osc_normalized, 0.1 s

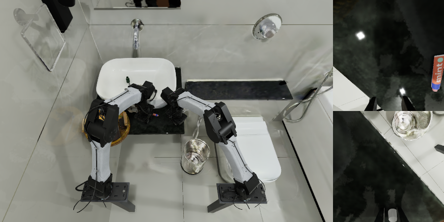R 366 -18 13, 2 1 -100, -67 -74 -2, 16. L 360 138 48, -2 -9 -100, 88 -46 3, 31. Camera -151 20 905, 56 1 -83, 1 -100 -1

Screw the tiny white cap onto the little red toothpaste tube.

[-0.001, 0.003, -0.002, 0.000, 0.000, 0.000, 0.69, 0.000, 0.000, 0.000, 0.000, 0.000, 0.000, 0.38]
